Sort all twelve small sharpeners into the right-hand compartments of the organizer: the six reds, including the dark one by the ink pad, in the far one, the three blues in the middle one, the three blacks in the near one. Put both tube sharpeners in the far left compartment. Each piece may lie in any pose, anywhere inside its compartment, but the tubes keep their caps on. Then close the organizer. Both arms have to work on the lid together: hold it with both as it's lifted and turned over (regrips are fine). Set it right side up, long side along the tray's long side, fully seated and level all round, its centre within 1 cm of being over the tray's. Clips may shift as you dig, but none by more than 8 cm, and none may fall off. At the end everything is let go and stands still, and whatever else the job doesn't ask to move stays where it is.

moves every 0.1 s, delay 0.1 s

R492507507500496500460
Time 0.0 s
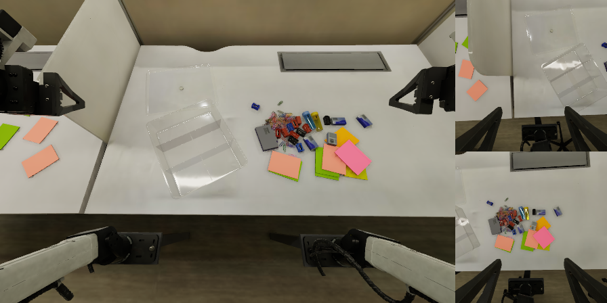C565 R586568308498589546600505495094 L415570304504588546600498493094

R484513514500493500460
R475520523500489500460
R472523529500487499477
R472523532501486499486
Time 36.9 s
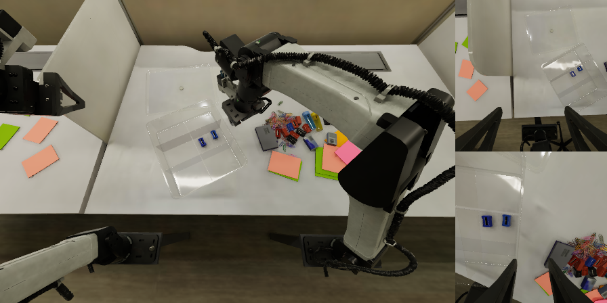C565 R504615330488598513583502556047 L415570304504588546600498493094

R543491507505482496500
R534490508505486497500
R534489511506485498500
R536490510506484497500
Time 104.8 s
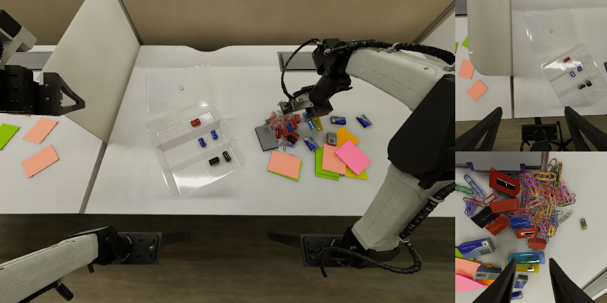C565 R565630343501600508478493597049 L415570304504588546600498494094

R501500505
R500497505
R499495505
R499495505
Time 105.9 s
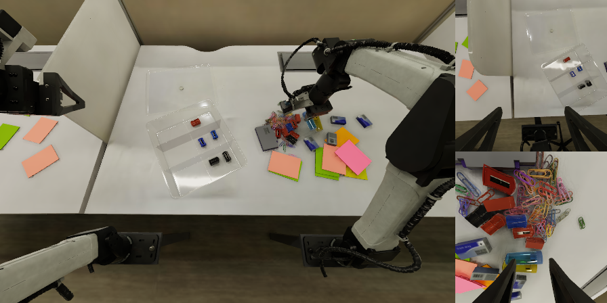C565 R565630344501600508479492597050 L415570304504588546600498494094

hold
R500504500499506501500
R500507501498510501500
R500510502497514501500
R499511503497516501500
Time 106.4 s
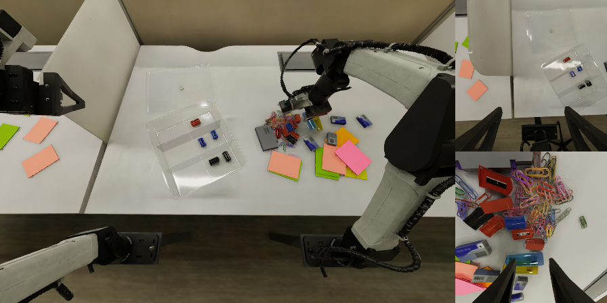C565 R565631344501600507484493598050 L415570304504588546600498494094

R500513503497512501500
R500513501497508500500
R500512501497504500500
R500510501497502500500
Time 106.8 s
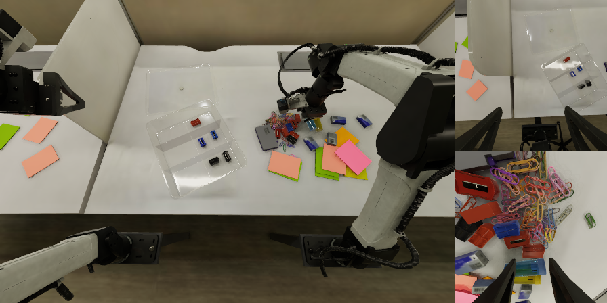C565 R565636345501600504494496600050 L415570304504588546600498494094

R500509501
R500508499498501500500
R500507498
R500508499497501500500
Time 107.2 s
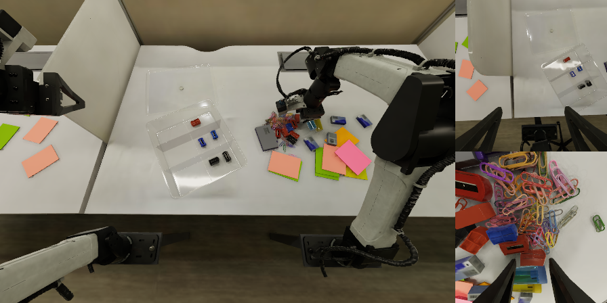C565 R565638346501600502494498600050 L415570304504588546600498494094

R500509499497501500500
R500508499
R500504497
R500501497
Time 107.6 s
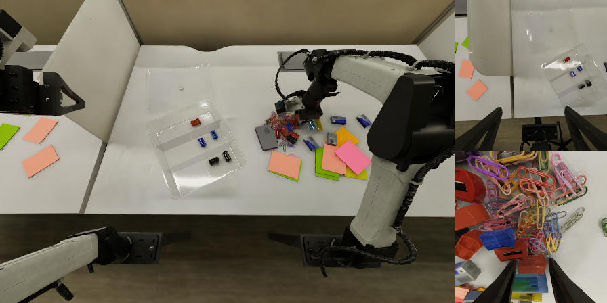C565 R565640346501600501495500600050 L415570304504588546600498494094

R500501497
R500501497
R500501497
R500501497
R500501497
R500501497
R500501497
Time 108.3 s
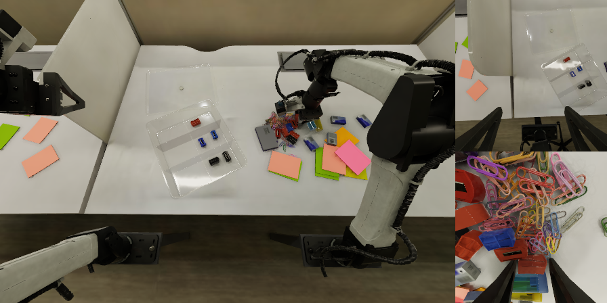C565 R565640346501600501495500600050 L415570304504588546600498494094

R500501497
R500501497
R500501498
R500501498499500500474
R500501498499500500474
R500501497499500500485
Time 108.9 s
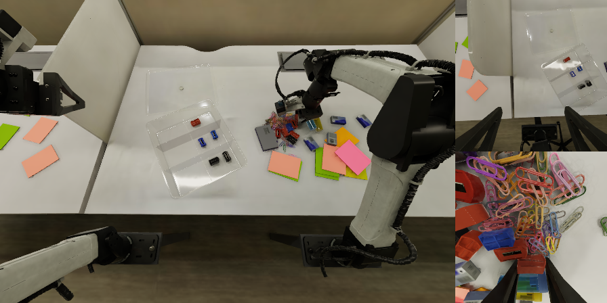C565 R565640346501600501495499600036 L415570304504588546600498494094

R500501497499500500490
R500501497499500500490
R500501497499500500490
R500484498503500500490
R500466498507500501490
R500450498511500501490
R500434499515500501490
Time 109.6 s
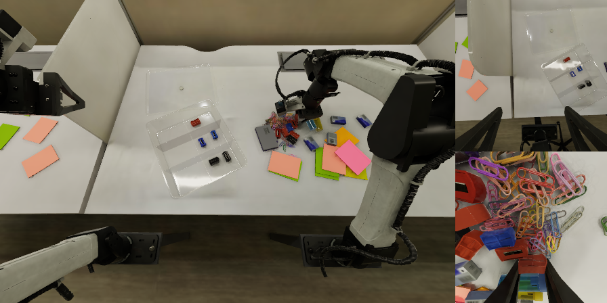C565 R565639346501600501496499600034 L415570304504588546600498494094

R500431501517500501490
R500439500515500501490
R500462497509500501490
R500480496505500500490
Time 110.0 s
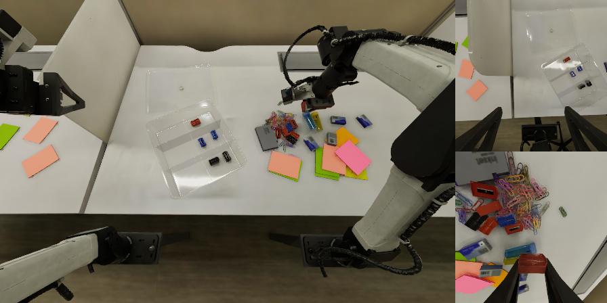C565 R565623347500599515496485599034 L415570304504588546600498494094

R500488496
R500488497
R500486499504500500490
R500486499504500500490
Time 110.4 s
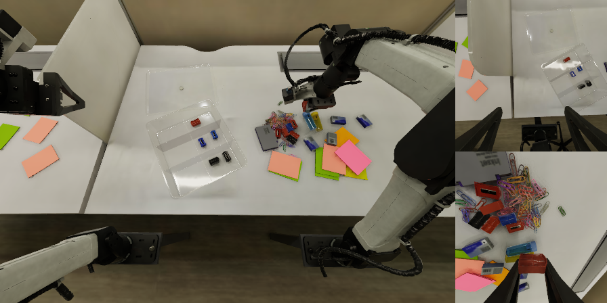C565 R565622346500599515496485599034 L415570304504588546600498494094

R500486499504500500490
R500486499504500500490
R500486499504500500490
R500486499504500500490
R500487501503500500490
R500492502
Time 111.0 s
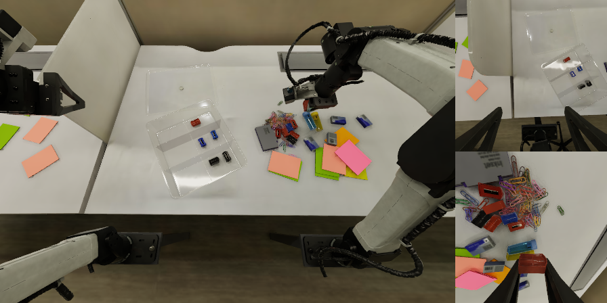C565 R565620345500599517496483598034 L415570304504588546600498494094

R500497501
R500498502
R500498502
R500498502
R500498502
R500498502
R500498502
R500498502
R500498502
R500498502
R488495503502503502490
R476492503502507504490
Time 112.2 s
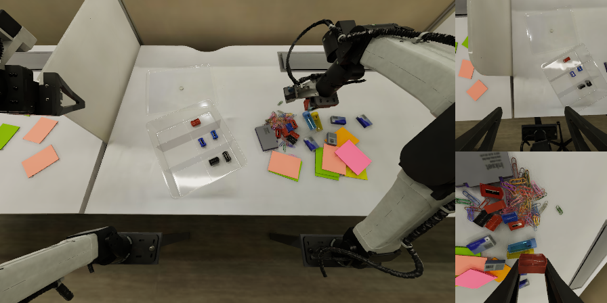C565 R565619345500599517496483598034 L415570304504588546600498494094

R464490503503511507490
R453487503503513508490
R453488502503514509490
R453488503503516511490
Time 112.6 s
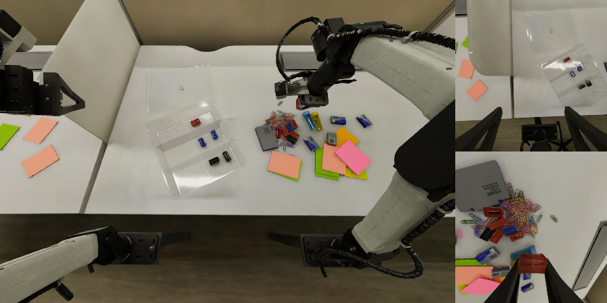C565 R555617345498598519506481598034 L415570304504588546600498494094

R453491503503517512490
R455492504503517512490
R451494506504517513490
R449495507504518513490
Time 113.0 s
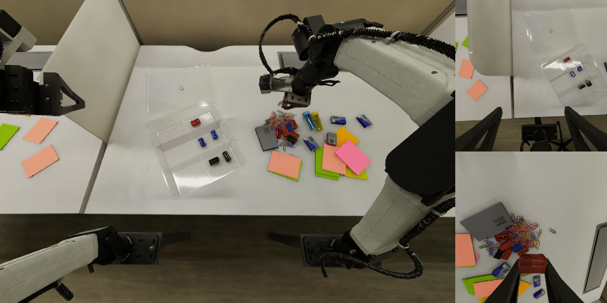C565 R543615344494598520522481596034 L415570304504588546600498494094

R454497509505517513490
R452497512506517513490
R450499514506519514490
R454500515506516513490
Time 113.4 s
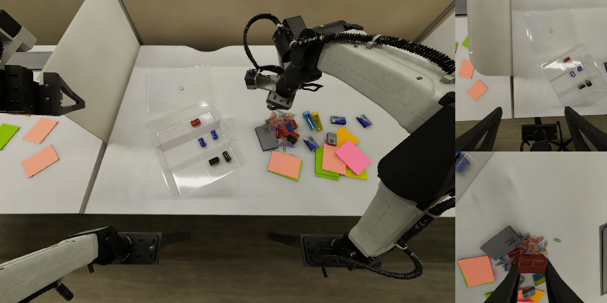C565 R530614343490597523539483590034 L415570304504588546600498494094

R451502516506517513490
R450506516505518513490
R455508516505517512490
R452510516505517512490
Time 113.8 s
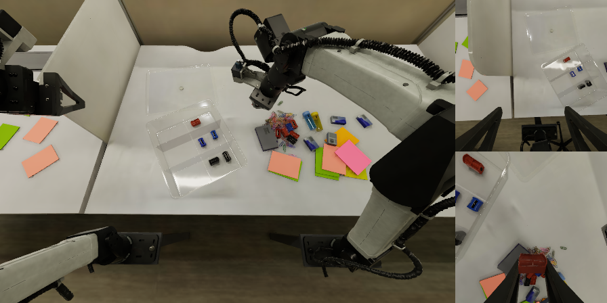C565 R517612343484595528554485583034 L415570304504588546600498494094

R450510516505519512490
R455509518505517510490
R453508518506518511490
R452508517506519511490
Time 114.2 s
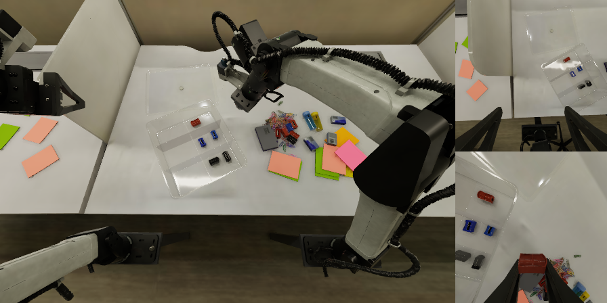C565 R504612343480593531567490573034 L415570304504588546600498494094

R457507517506518510490
R453508517506518510490
R451510517506518510490
R455510517506517510490
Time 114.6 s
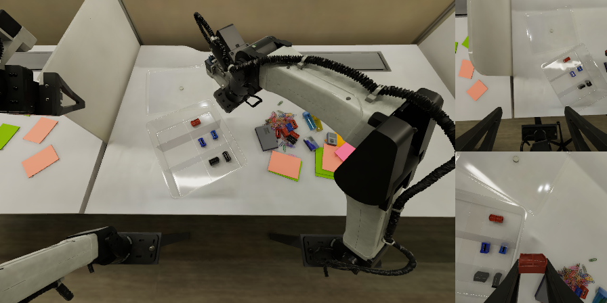C565 R492612344478590536579495562034 L415570304504588546600498494094

R454515515506516508490
R453519514505515508490
R459519514505513506490
R467532511502511503490
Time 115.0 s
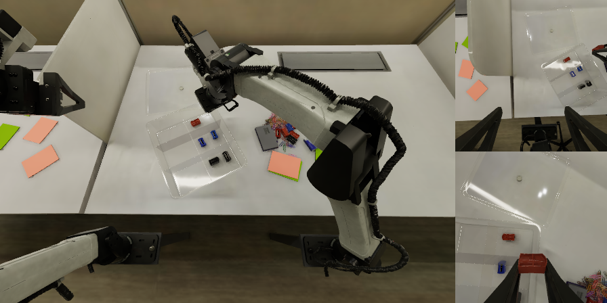C565 R479613346476587542586499550034 L415570304504588546600498494094

R476543509500509499490
R483543509499507498490
R491549505497505495490
R495547503497503494490
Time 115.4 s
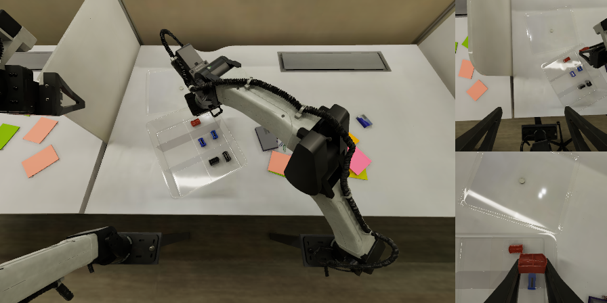C565 R472621347478588543590501544034 L415570304504588546600498494094

R496544503498502494490
R496536502499501495490
R496534501499500496490
R496531502500500496490
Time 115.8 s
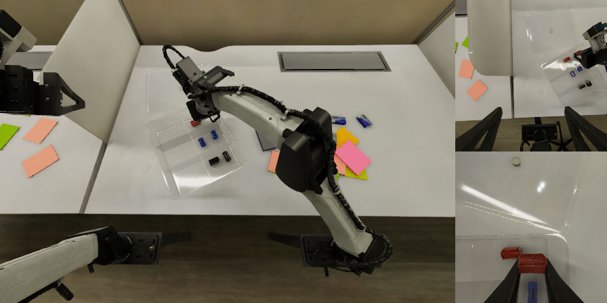C565 R472630347482590540591500542034 L415570304504588546600498494094

R495531502500500496490
R495531502500500496490
R494520503502500498490
R494507503503500499490
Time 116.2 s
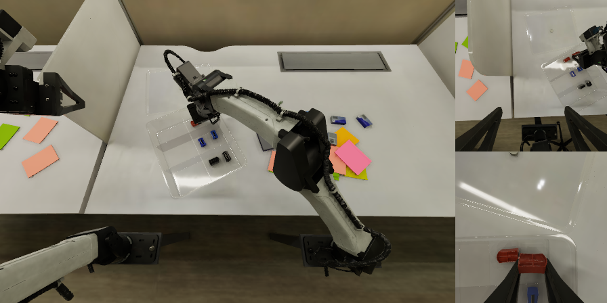C565 R472633347483591538591499542034 L415570304504588546600498494094

R494504503503500500490
R494505503503500500490
R494505503503500500490
R494505503503500500490
R494505503503500500490
R494505503503500500490
R494505503503500500490
R494505504
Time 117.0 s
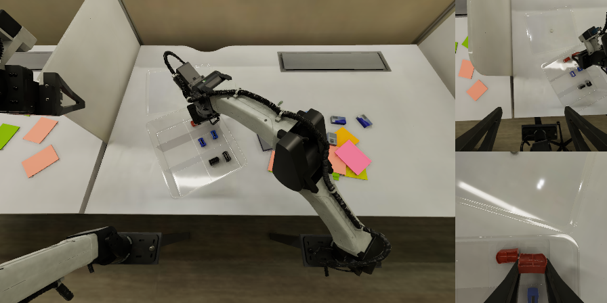C565 R472634347484591539591498542034 L415570304504588546600498494094

R496505504
R497505504
R497505505
R497506505
R497506504
R497505504
R497506504
R497506504502500500514
